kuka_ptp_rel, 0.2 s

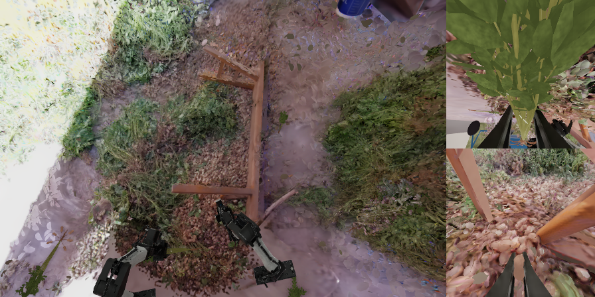R joints 33 140 45 66 14 7, 411 -135 55, 84 26 -48, 30 -95 1, 12. L joints -25 104 37 -16 24 -109, 205 187 78, -8 -41 -91, 99 -15 -2, 31. Camera 70 -101 1520, 44 -8 -89, -18 -98 0

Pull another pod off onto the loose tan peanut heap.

R: PTP_REL {A1 -0.09, A2 0.24, A3 0.12, A4 0.19, A5 -0.09, A6 -0.16}
R: GRIP(9.9)
L: GRIP(0.2)
